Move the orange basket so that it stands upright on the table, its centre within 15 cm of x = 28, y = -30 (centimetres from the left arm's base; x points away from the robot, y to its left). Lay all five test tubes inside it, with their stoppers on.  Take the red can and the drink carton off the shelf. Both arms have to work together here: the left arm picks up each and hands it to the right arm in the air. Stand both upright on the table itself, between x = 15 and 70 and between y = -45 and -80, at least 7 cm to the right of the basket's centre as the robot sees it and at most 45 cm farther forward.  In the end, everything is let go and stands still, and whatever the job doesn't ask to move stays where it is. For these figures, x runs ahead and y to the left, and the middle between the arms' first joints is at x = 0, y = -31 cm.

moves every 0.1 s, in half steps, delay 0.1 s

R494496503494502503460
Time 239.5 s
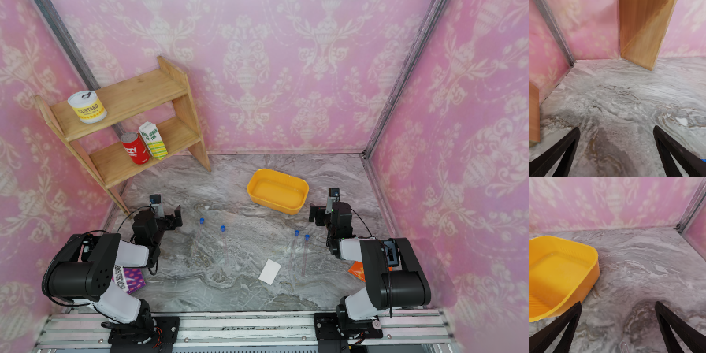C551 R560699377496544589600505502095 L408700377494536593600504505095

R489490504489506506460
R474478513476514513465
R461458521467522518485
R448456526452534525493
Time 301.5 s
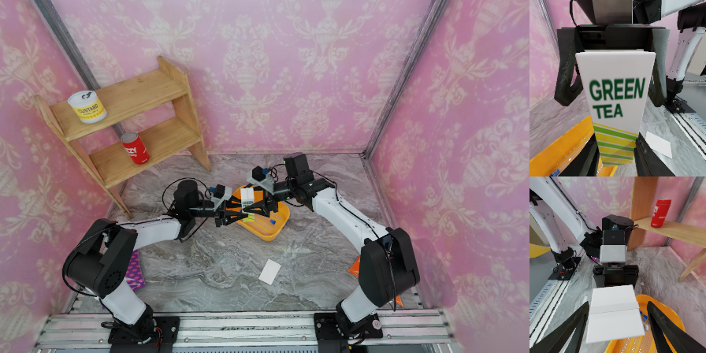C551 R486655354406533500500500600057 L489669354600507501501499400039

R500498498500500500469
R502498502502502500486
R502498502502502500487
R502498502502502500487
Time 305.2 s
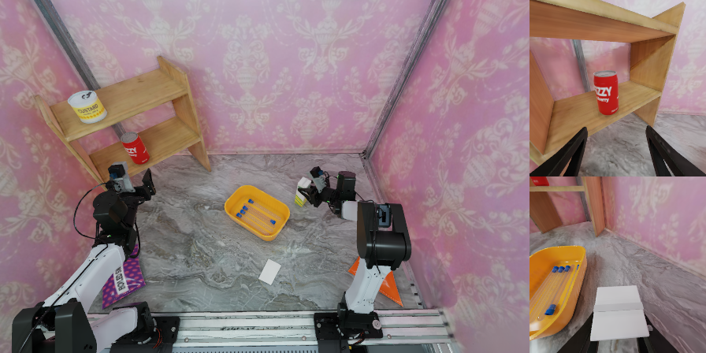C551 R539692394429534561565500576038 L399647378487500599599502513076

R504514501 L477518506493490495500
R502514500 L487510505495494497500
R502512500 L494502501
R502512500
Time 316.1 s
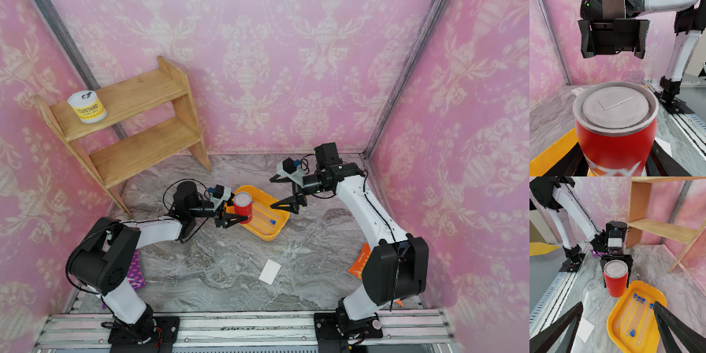C551 R506648354406534500500501600091 L489669353600505500500499400057

R450518503
R434522506
R425526514506506499500
R422524521508510500500
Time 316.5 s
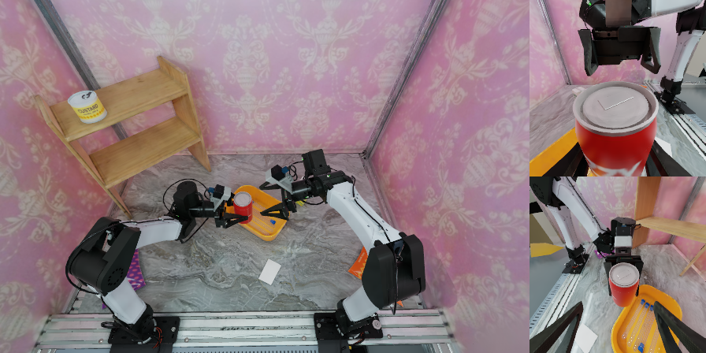C551 R496654350406534494495504600091 L489669354600505500500499400057

R424522526508512500500
R433518531508512500500
R441516535508514500500
R458518534504512499500
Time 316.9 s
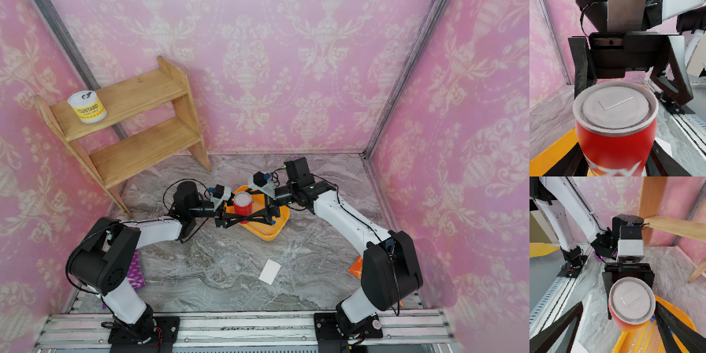C551 R486656349406533495495502600091 L489669354600505500500499400057

R469518532504512499500
R484514534504512499500
R491510528504510499500
R495510525504508497500
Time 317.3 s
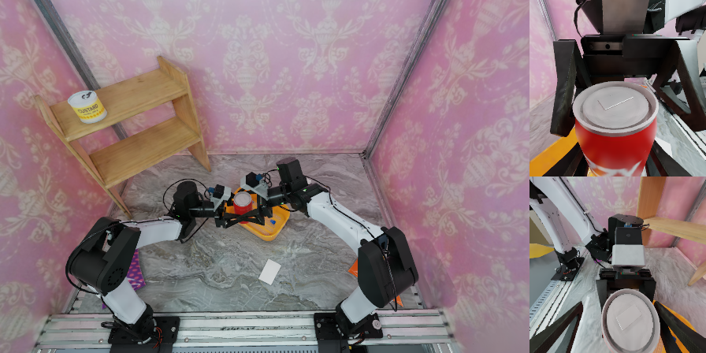C551 R482658350406533497497501600091 L489669354600505500500499400057

R496512523502508498500
R496512521502508498500
R496512521502506498500
R497510519502506498500
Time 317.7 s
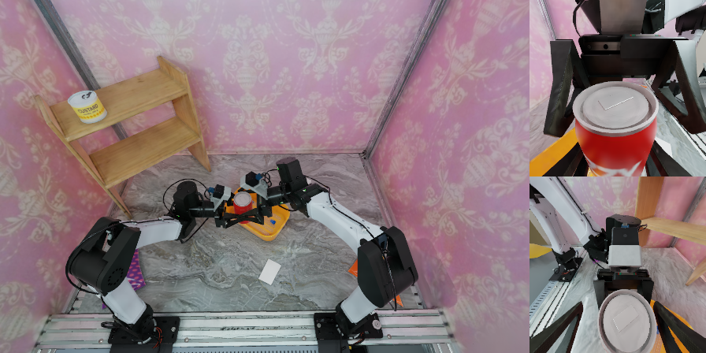C551 R482658351406533498498500600091 L489669354600505500500499400057

R498506513
R499498506
R499494504
R500496500
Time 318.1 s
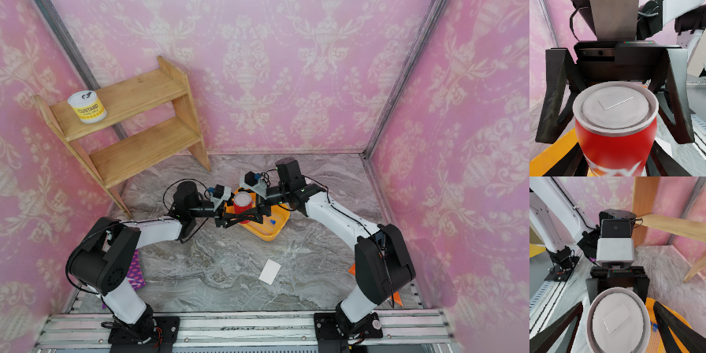C551 R481660353406534500501500600091 L489669354600505500500499400057

R500496500
R500496498
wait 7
R500496498500500500460
R500496500500500500460
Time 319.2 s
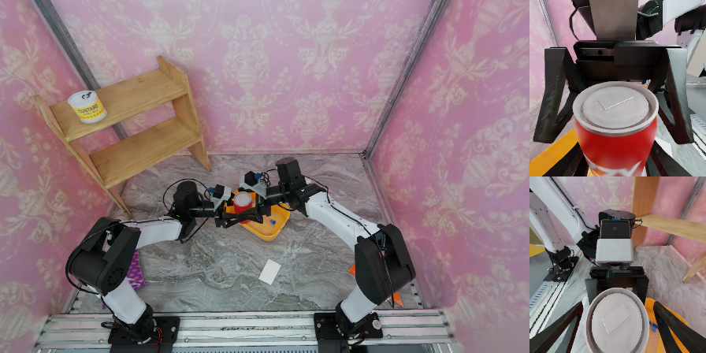C551 R481659353406534501501500600083 L489669354600505500500499400057

R500496500500500500474
R500496500500500500491
R500496500500500500491
R500496500500500500491
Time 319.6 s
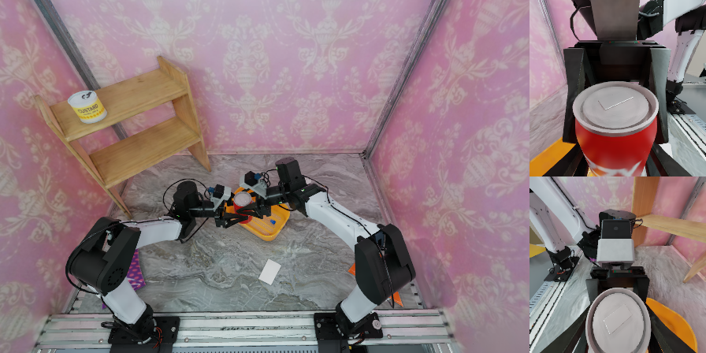C551 R481659353406534500500500600058 L489669354600505500500498400057

hold
hold
hold
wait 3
L498502498502500500536
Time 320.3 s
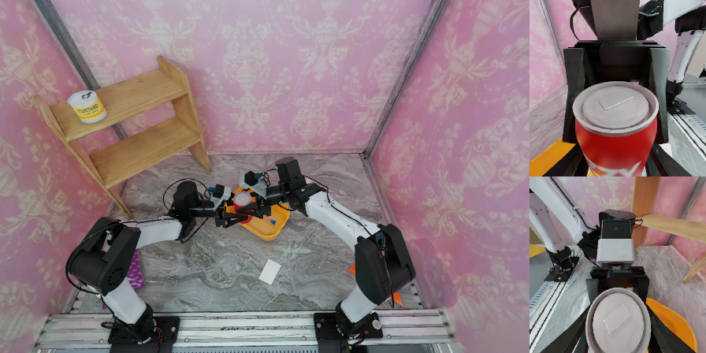C551 R481659353406534500501500600058 L489668354600505500500498400057

L496502499500500500536
R502494502 L479504498498500500522
R505488503505498505490 L461512499
R525484505507500505490 L428516497493500503500
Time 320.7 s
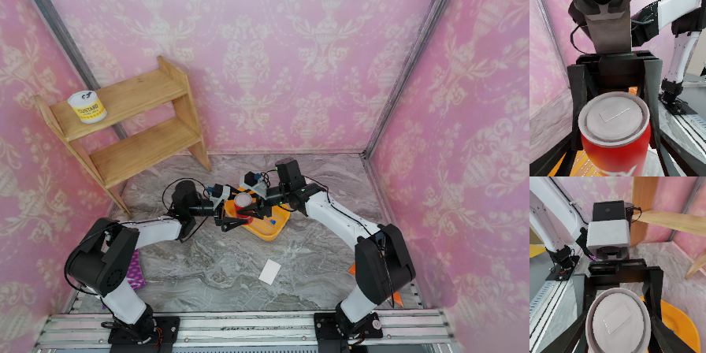C551 R482661353407536500501503600058 L488665354600503500499504400092

R546482506507504505490 L398522497491498506500
R581486511507512505490 L386530491487500507500
R610488512509520506490 L391536484481504506500
R632500510509528506490 L421544480477508506500
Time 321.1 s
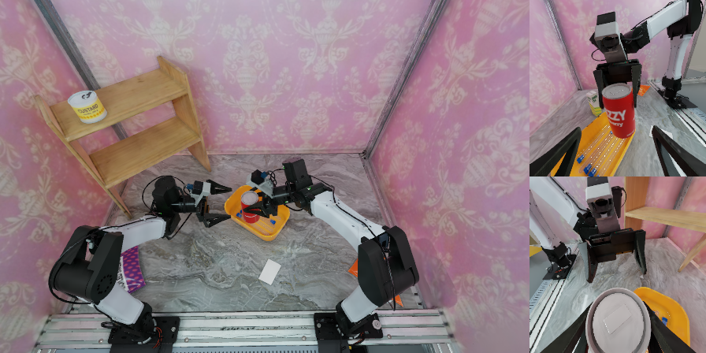C551 R492662356408538509511504599058 L471661356600502504504511401092

R641512512510534508490 L443548478474508505500
R641522516510538508490 L469546477474508503500
R641524523512540508490 L483536483476504502500
R631526524514538508490 L490530488478502502500
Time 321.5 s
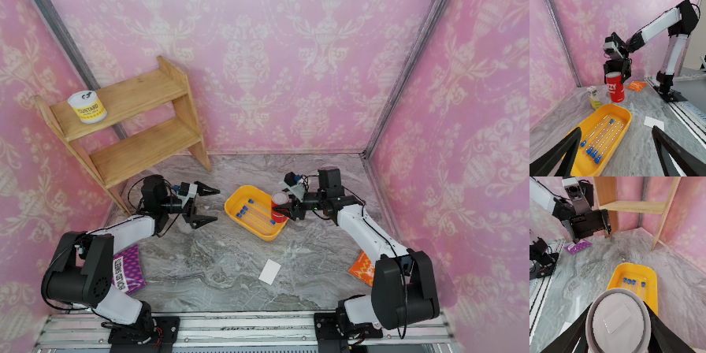C551 R514667359412539529533505594058 L465663355600504501501508400092

R621528526517534505490 L492528489480502502500
R604542521517528505490 L492526491480500502500
R589554520517524505490 L493524493482500501500
R570566515519518503490 L493524495484500501500
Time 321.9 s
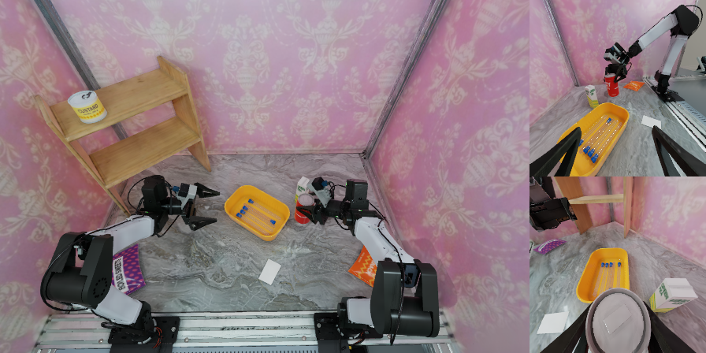C551 R535676364422539549556506583058 L465664354600504500500506400092

R556576516517512503490 L495520495486500501500
R541570515517508503490 L497518496488500500500
R531556513519504503490 L499516496492500501500
R518530509521500502490 L500512498494500501500
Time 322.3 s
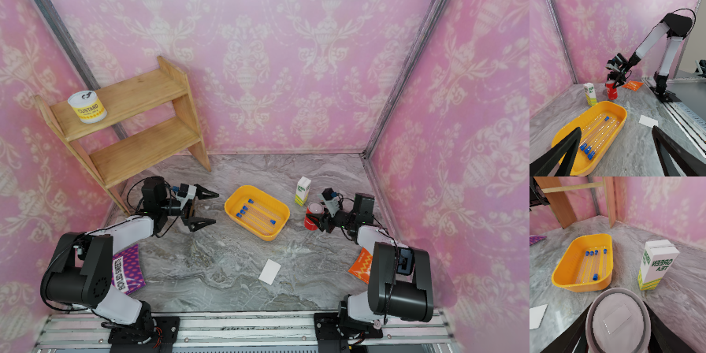C551 R546693366429540558565507575058 L464666353600504500500501400092

R510512508522498500490 L500508500
R503500506520496500490 L500504502
R500498500516494501490
R499498496513494502490
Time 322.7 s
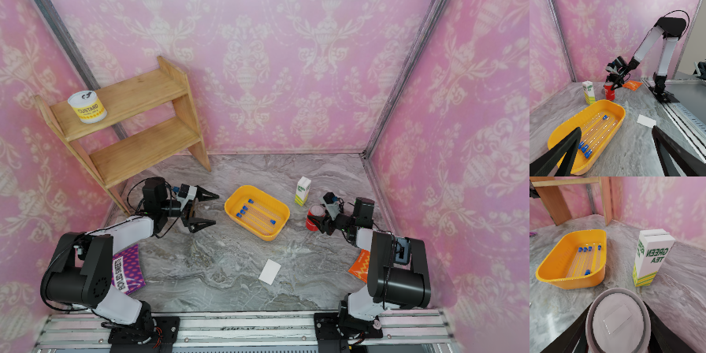C551 R547695367430538561566502575058 L464667353600504500500499400092

R499498494511494504490
R499498492509494504490
R496498491509494504490
R497498493507494503490
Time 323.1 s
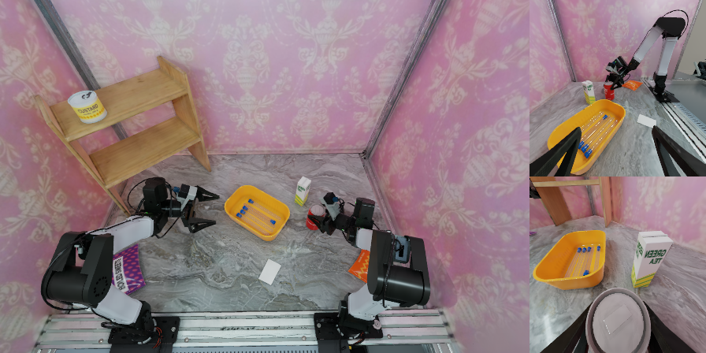C551 R547695367429536561566502575058 L464667353600505500500499400092

R495496497506496501490
R498496500
hold
hold
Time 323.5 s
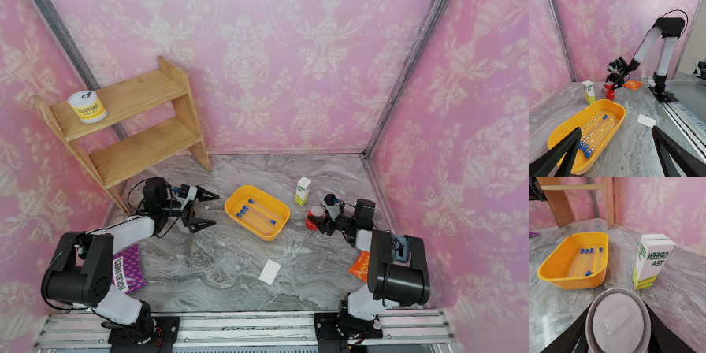C551 R547695367428533561564500577058 L464667353600505500500499400092

hold
hold
hold
R502502500498500500535
R502502500498500500535
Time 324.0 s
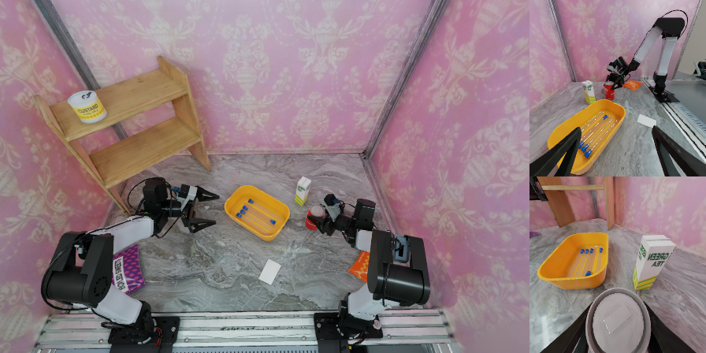C551 R547694367427533560564499577063 L464667353600505500500499400092

R502504500496502501523
R504508499494504499500
R504510499494504499500
R504510499494504499500
R504510499494504499500
R504508499494504499500
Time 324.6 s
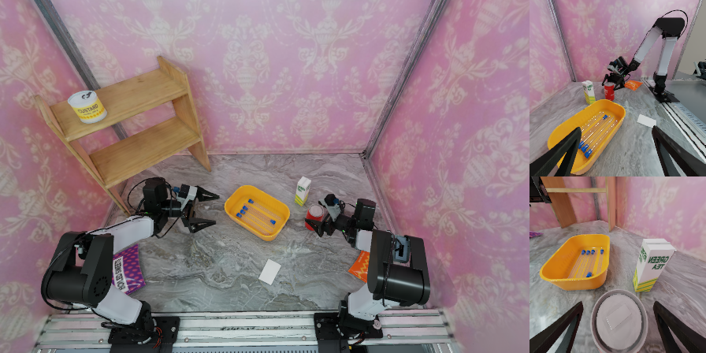C551 R546694367427532560563499578091 L464667353600505500500499400092

R504506499
R509500494
R515492491
R527480479
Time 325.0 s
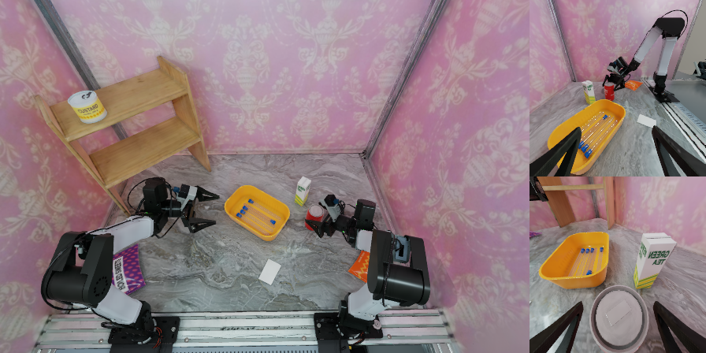C551 R547695366428534560564501576091 L464667353600505500500499400092

R533466469
R543452455504494499500
R545446447504492501500
R538450442503490504500
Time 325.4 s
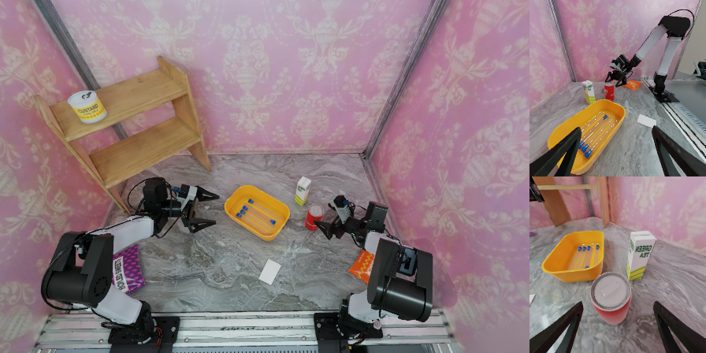C551 R556691363432536564568499573091 L464667353600505500500499400092

R525460440501486506500
R507472448499486506500
R498478458500486508500
R488484470500488508500
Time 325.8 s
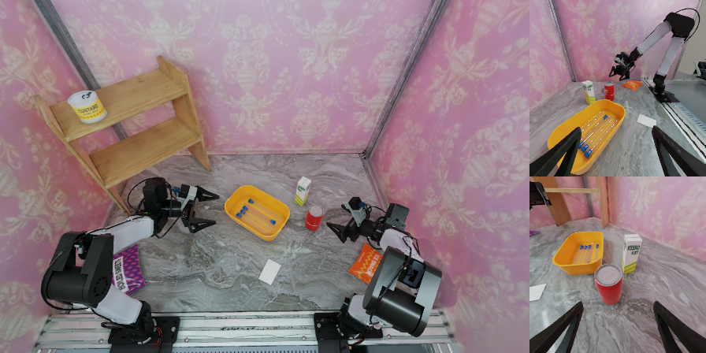C551 R564686357432536564568498574091 L464667353600505500500499400092

R486484480501490508500
R486484488503492507500
R489486494505494507500
R491484496505494507500
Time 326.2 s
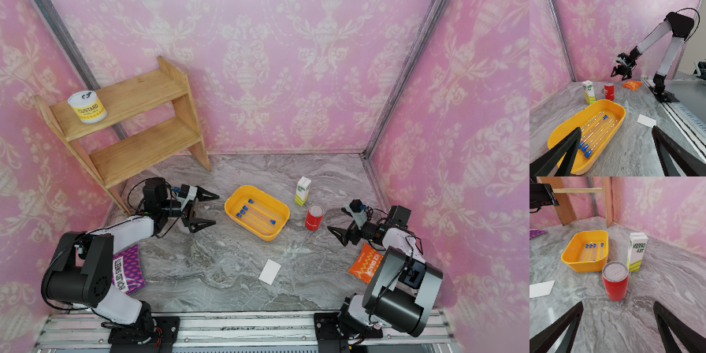C551 R563686354430537561566500575091 L464667353600505500500499400092

R491484498505494507500
R494486499503496506500
R496490501
R498496500
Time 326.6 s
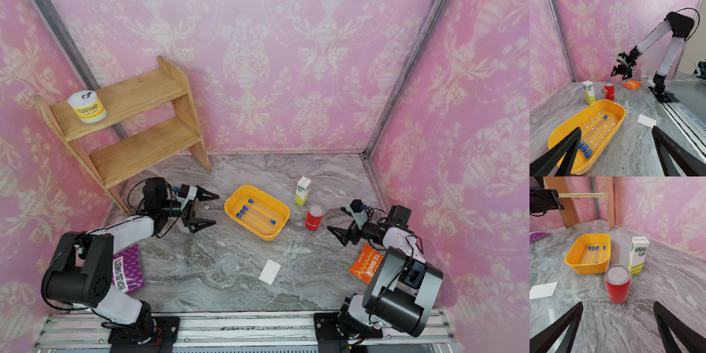C551 R562684354428534560564500577091 L464667353600505500500500400092

hold
hold
hold
hold
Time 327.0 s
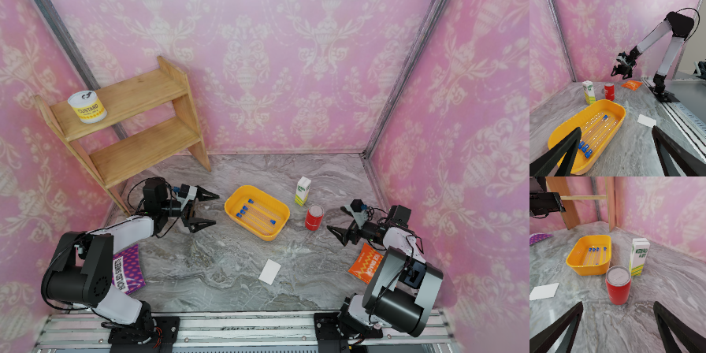C551 R562684354428533560564500577091 L464667353600505500500500400092

hold
hold
hold
hold
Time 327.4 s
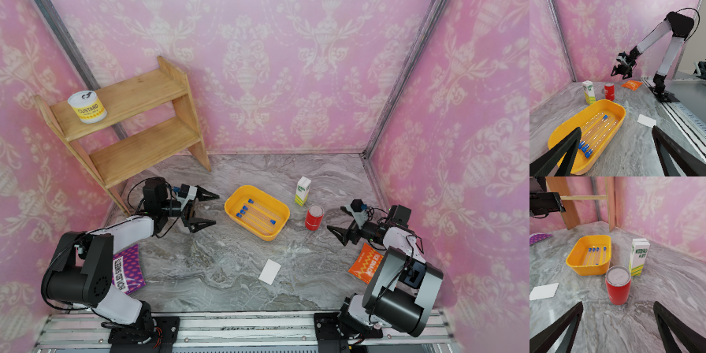C551 R562683354428533560564500577091 L464667353600505500500500400092

hold
hold
hold
hold
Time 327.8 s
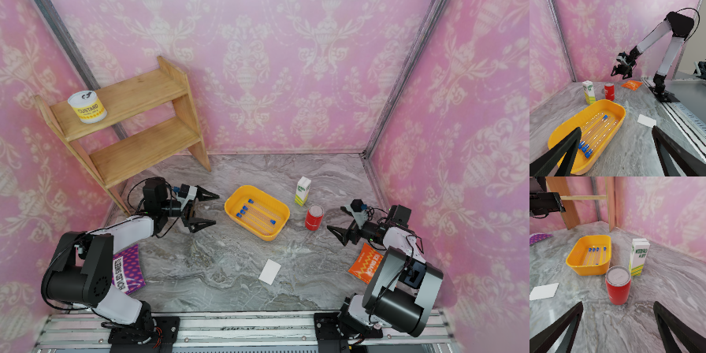C551 R562683354428533560564500577091 L464667353600505500500500400092

hold
hold
hold
hold
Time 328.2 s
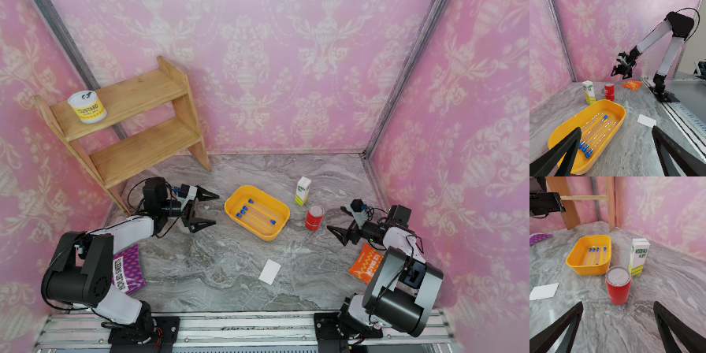C551 R562683354428533560564500577091 L464667353600505500500500400092

done
